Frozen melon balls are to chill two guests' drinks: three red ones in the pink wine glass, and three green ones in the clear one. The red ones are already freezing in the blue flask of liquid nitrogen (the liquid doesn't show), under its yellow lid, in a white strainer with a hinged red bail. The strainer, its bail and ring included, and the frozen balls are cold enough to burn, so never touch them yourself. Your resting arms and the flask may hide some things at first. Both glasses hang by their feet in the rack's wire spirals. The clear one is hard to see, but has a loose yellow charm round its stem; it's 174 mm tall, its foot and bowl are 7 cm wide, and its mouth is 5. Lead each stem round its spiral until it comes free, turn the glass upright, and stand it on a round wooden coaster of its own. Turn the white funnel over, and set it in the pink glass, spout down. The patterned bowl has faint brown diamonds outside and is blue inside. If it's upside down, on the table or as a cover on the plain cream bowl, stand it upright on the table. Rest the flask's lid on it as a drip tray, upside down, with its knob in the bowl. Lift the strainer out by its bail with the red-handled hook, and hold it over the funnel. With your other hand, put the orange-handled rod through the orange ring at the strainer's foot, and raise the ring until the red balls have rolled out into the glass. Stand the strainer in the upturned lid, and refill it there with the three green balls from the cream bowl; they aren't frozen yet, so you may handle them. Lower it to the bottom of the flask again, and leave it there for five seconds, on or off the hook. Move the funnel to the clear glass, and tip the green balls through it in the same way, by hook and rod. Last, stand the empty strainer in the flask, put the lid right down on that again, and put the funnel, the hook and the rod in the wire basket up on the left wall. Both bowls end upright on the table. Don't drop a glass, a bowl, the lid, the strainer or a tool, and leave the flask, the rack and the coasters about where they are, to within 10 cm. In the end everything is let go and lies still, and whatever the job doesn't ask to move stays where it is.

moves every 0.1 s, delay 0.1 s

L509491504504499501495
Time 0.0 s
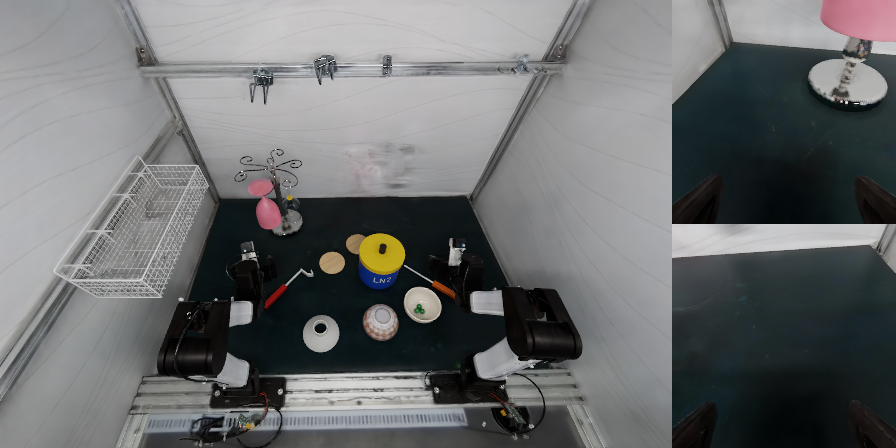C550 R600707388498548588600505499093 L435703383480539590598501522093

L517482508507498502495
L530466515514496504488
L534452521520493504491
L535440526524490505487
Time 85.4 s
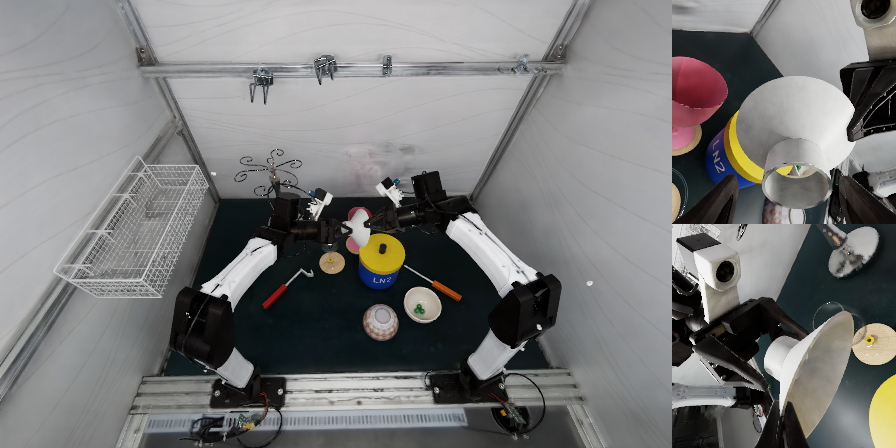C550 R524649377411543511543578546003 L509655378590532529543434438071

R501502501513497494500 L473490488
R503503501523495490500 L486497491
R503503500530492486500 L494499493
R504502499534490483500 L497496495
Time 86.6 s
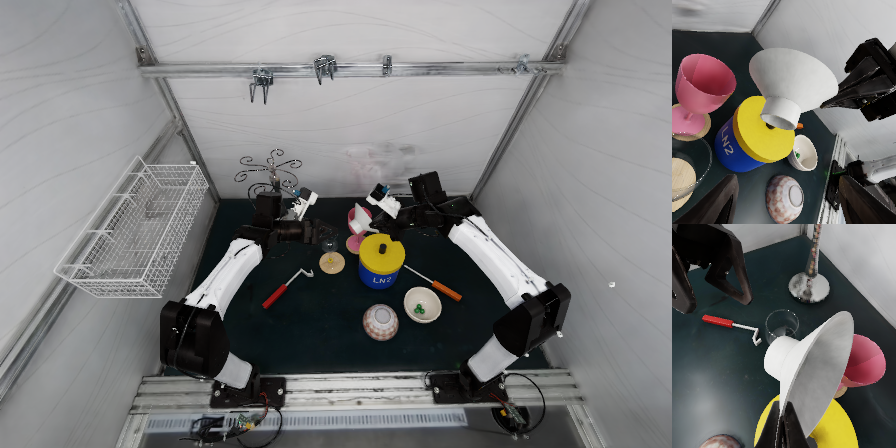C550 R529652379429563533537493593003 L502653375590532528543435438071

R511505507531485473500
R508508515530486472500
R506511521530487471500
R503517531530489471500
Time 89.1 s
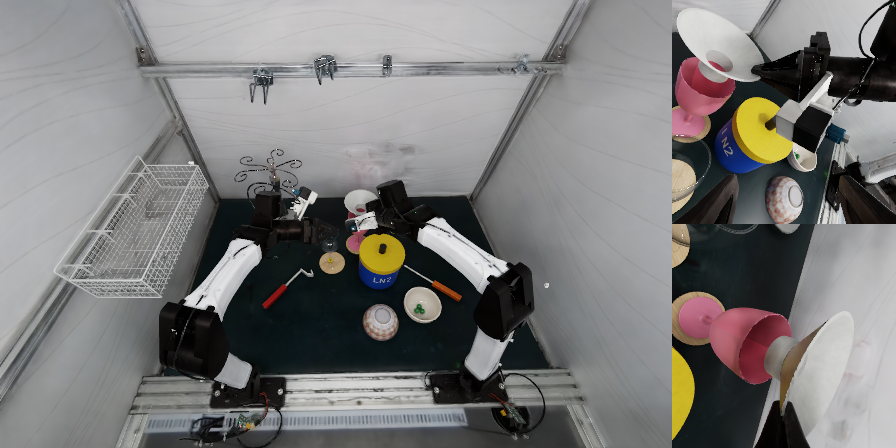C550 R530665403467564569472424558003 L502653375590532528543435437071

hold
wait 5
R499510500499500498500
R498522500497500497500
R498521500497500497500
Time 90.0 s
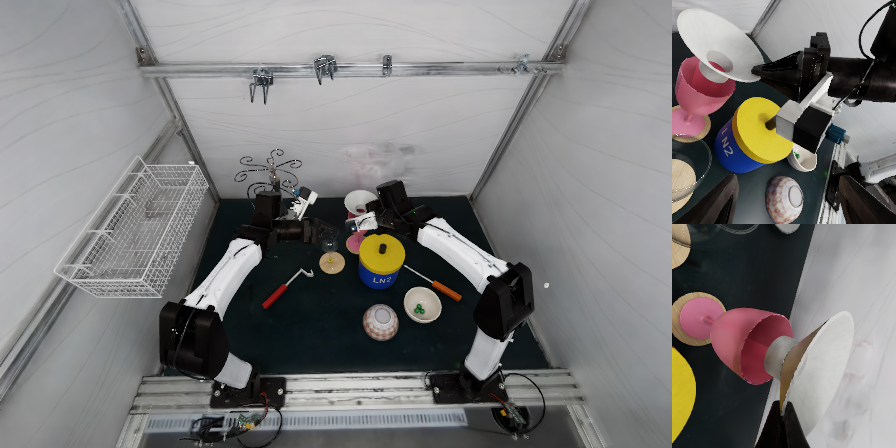C550 R530666402468565569472424559003 L502653375590532528543435438071

R498515501
R498509503
R498507503
R498507503
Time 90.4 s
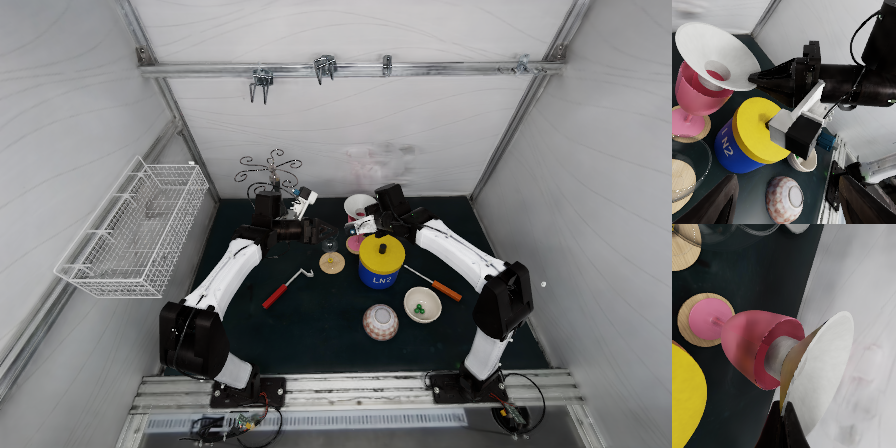C550 R530669402469566568471425560003 L502653375590532528543435437071

R498507503
R499509503
R500508502
R500510501
R500513500
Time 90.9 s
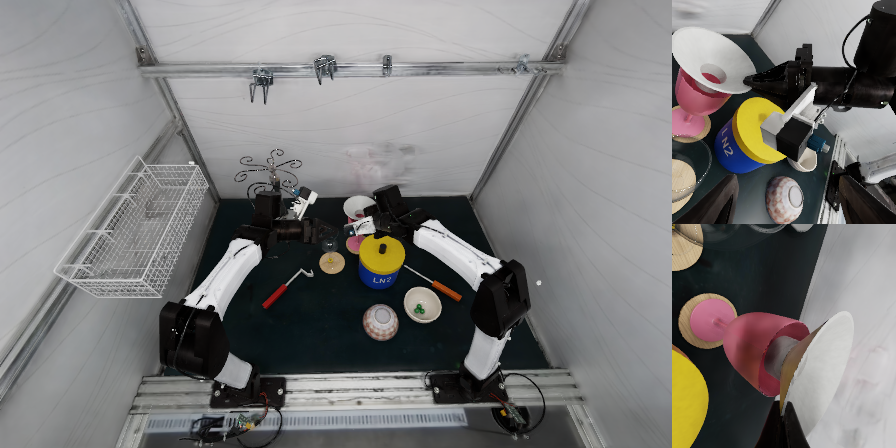C550 R529672403469567567471426561003 L502653375590532528543435437071

R500514500
R500511501
R499505502
R499501502
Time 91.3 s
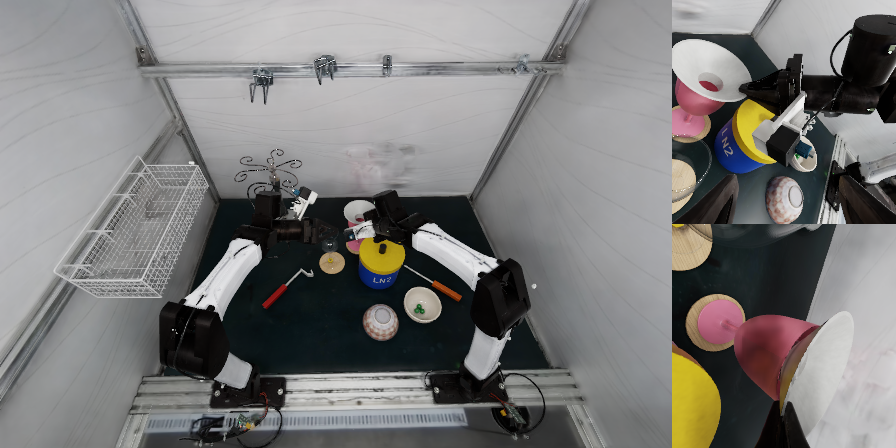C550 R530676402470568567470427561003 L502653375590532528543435437071

R499500501501500501514
R500501501500500500508
hold
R501502499
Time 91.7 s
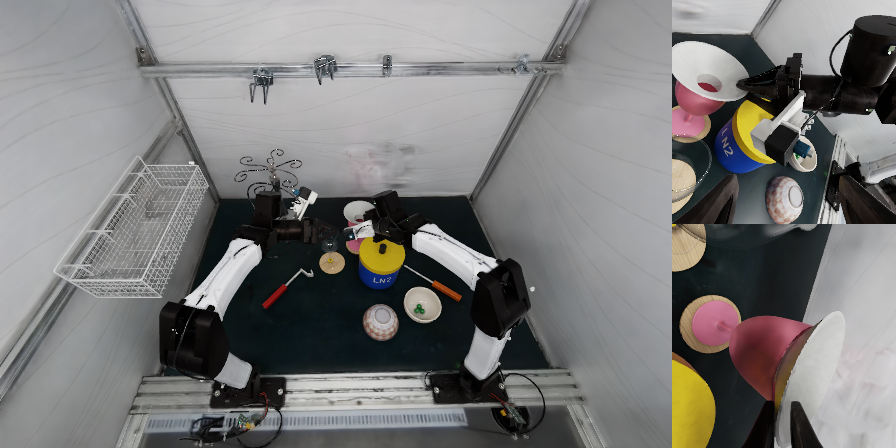C550 R529675403469567568471425560011 L502653375590532528543435437071

R501502499
R501502499
R501502499
R501502499
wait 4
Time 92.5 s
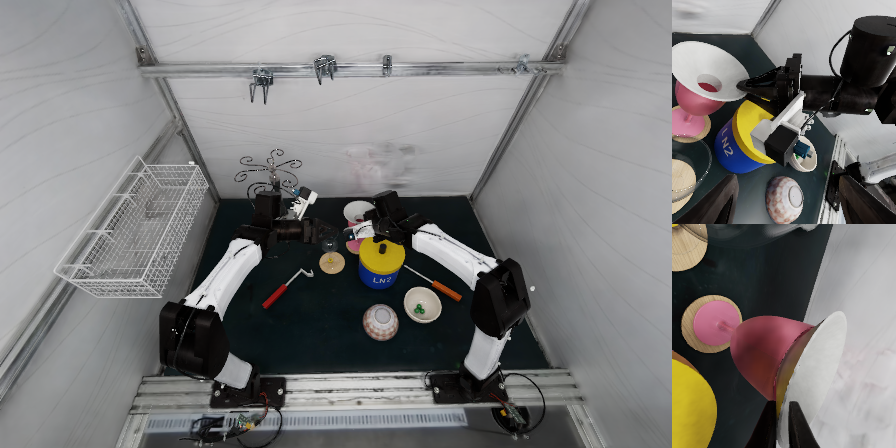C550 R529676403469567567471426561011 L502653375590532528543435437071

R505489490
R510478480
R516472464499501501506
R520465452499503503506
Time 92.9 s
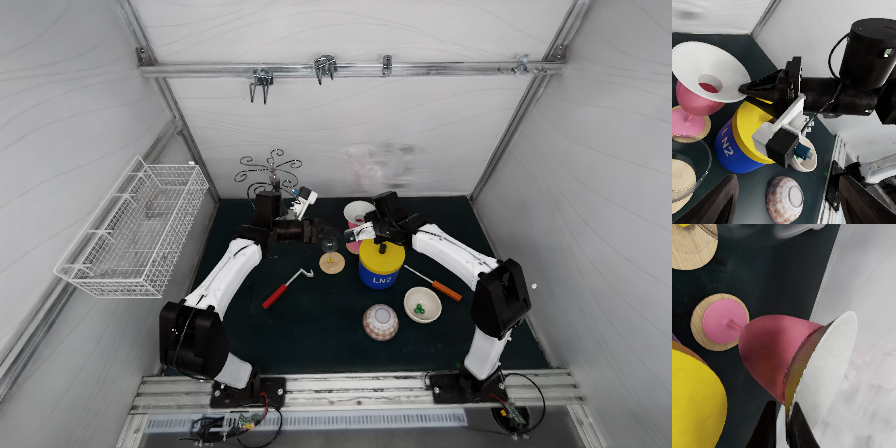C550 R532676399471570565470428563013 L502653375590532528543435437071

R521470439498506503513
R521481434496509503510
R522497429492512502516
R524505429489515502511
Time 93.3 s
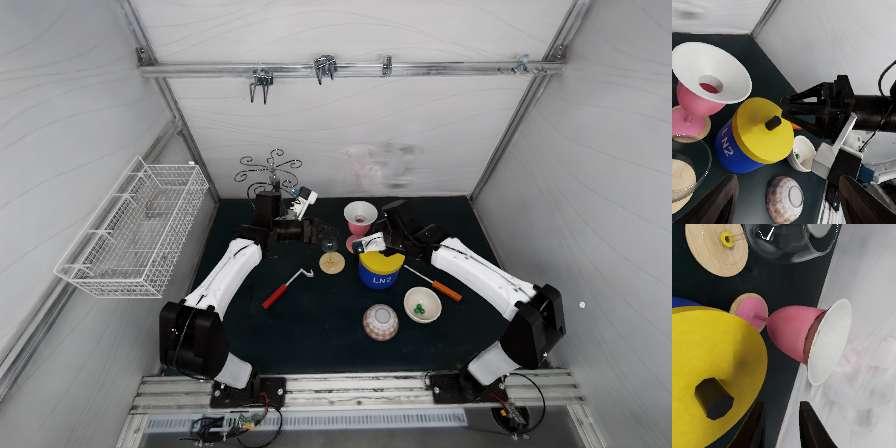C550 R536669379472571564474430567031 L502653375590532528543435437071

R523510433485522503515
R521513436482528503510
R514520447478532504512
R510526455474534503507
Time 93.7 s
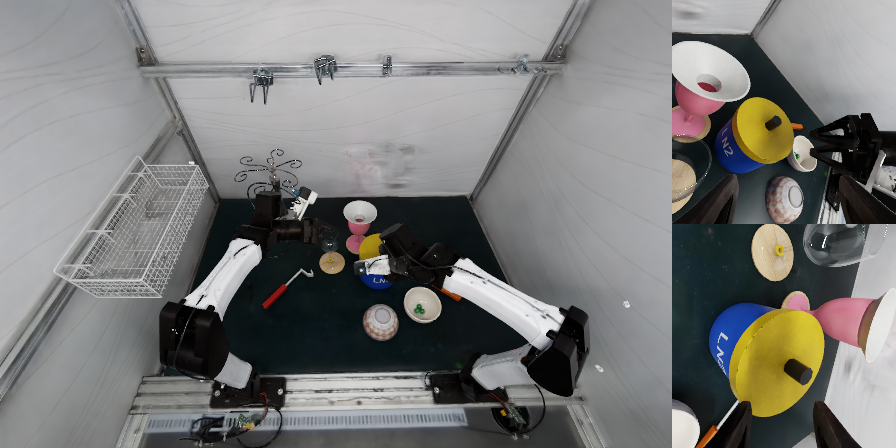C550 R539673361480580557486440579047 L502653375590532528543435437071

R508526464474536503509
R505526468474537503506
R504525467475536504509
R503523465475536504506
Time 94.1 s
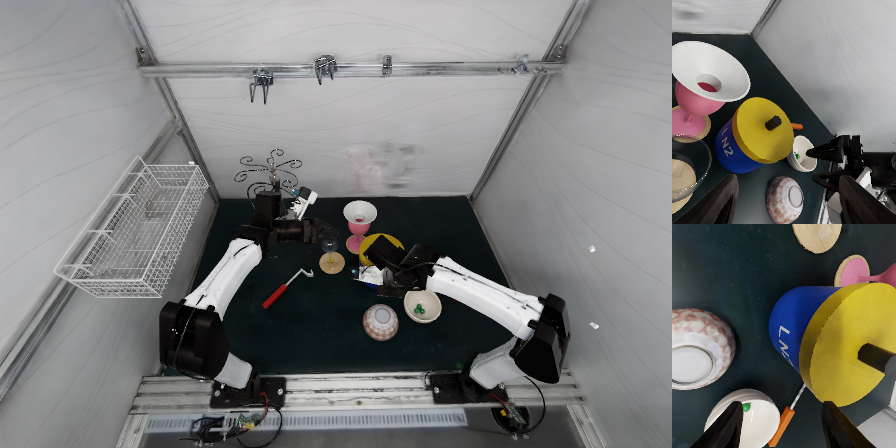C550 R540684350498593537518464592060 L502653375590532528543435437071

R501522465474536505508
R499521464473536506506
R498517468476531506507
R498513471479527505500
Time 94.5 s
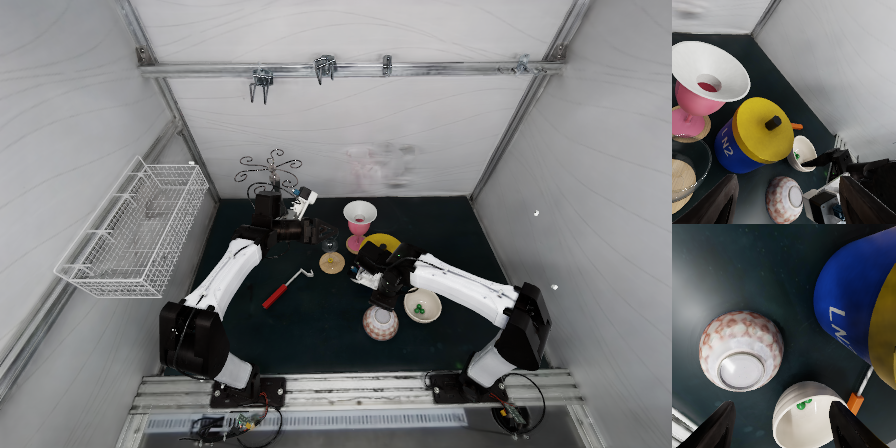C550 R540693342503599514549487586070 L502653375590532528543435437071

R498506479485519504500
R500502486490512502500
R502499491494506501500
R503498494496504500500
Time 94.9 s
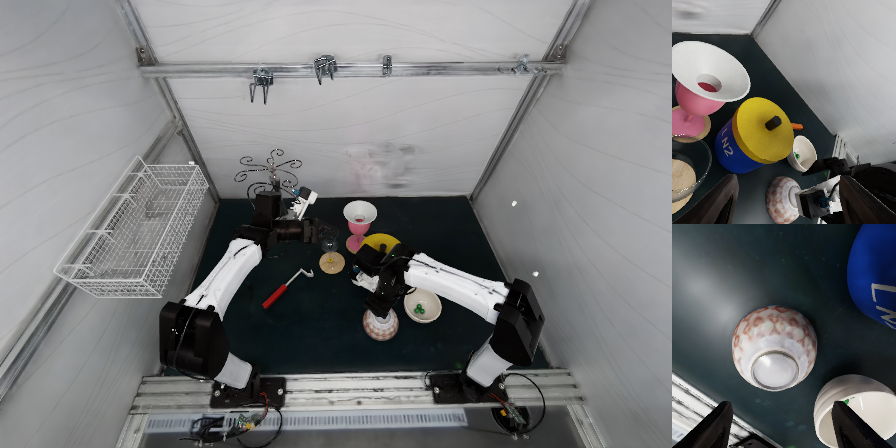C550 R538695337501600503561497579072 L502653375590532528543435437071

R503498495497502500500
R503498496497501500500
R503498497
R502498498
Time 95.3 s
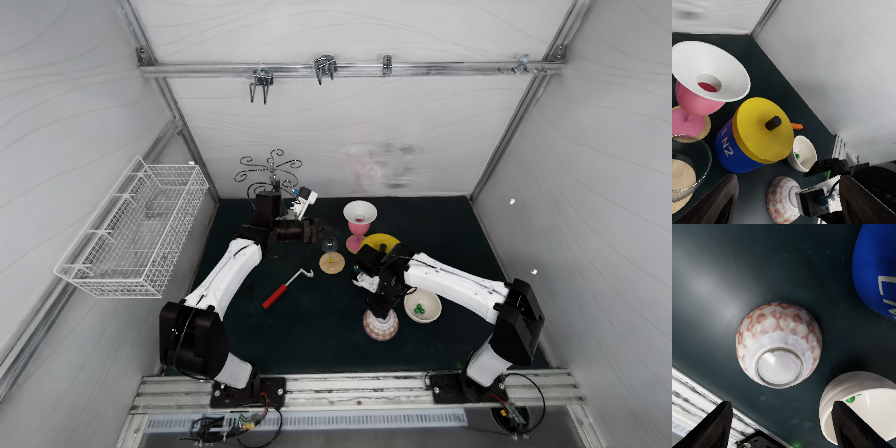C550 R539695336501600501562499578072 L502653375590532528543435437071

R501498499
R500498500
R499498501
R499498501
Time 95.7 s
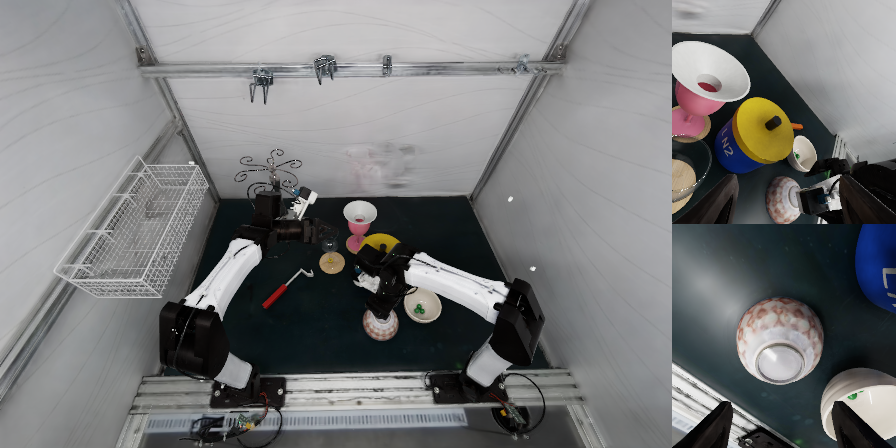C550 R540695336501600500562499578072 L502653375590532528543435437071

R499498501
R499498501
R499498501
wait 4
R502511496
R504522492
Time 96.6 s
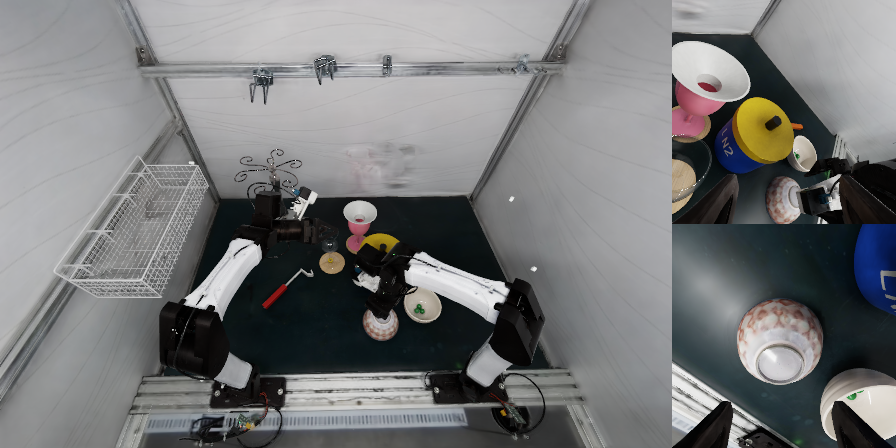C550 R539694336501600500562499578072 L502653375590532528543435437071

R504521492
R502513496
R497503500503500502500
R497501500503500502500
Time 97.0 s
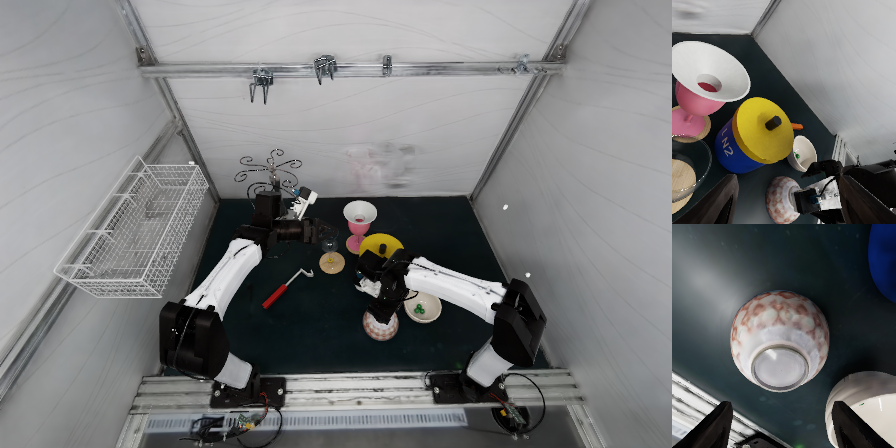C550 R541699335502600499562499578072 L502653375590532528543435437071

R499501499
R500502498
R501507497500500499500
R501512498
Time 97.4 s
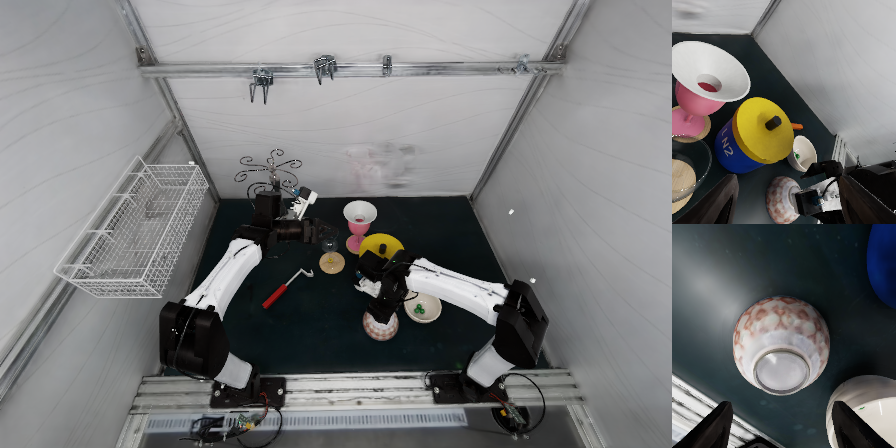C550 R540700334501600500562499579072 L502653375590532528543435437071

R501518499498501498500
R501522500
R499518501
R500520501
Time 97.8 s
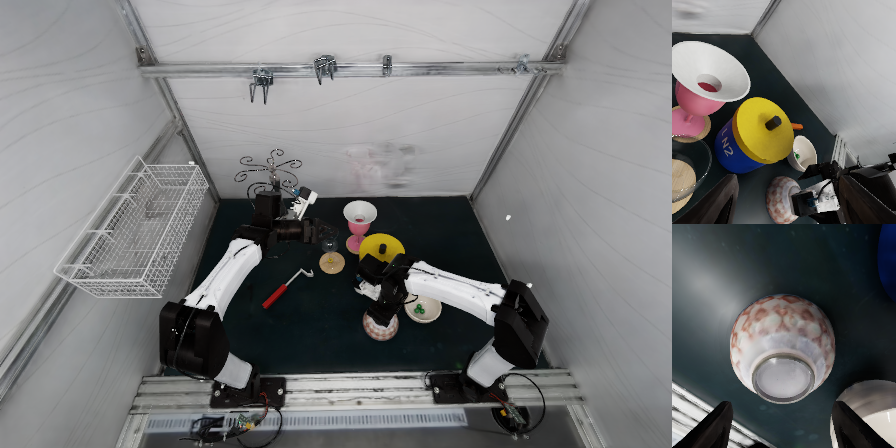C550 R541704334501600500562499579072 L502653375590532528543435437071

R499519501
R500520501
R500519501498501498500
R500518501
